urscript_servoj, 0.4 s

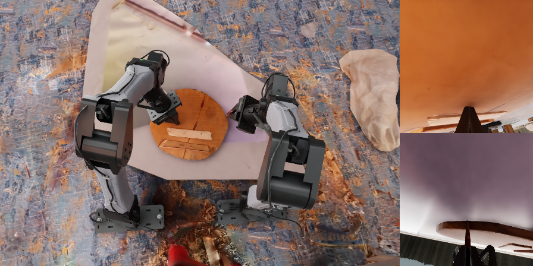R joints -15 89 44 -34 -37 94, 289 -146 46, 31 55 -78, -94 31 -15, 5. L joints -15 113 76 -62 26 -37, 289 26 33, -26 -38 -89, 43 -87 24, 0. Camera -46 -31 913, 31 -1 -95, -7 -100 -1
servoj([-0.2597, 1.5466, 0.7736, -0.5911, -0.6386, 1.6442]) # right
rq_move(240) # right
servoj([-0.2661, 1.9746, 1.3319, -1.0769, 0.4587, -0.6449]) # left
rq_move(255) # left

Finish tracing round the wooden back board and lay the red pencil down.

servoj([-0.2753, 1.4978, 0.7079, -0.6820, -0.5730, 1.6170]) # right
rq_move(255) # right
servoj([-0.2674, 2.0166, 1.3148, -1.0002, 0.3580, -0.6516]) # left
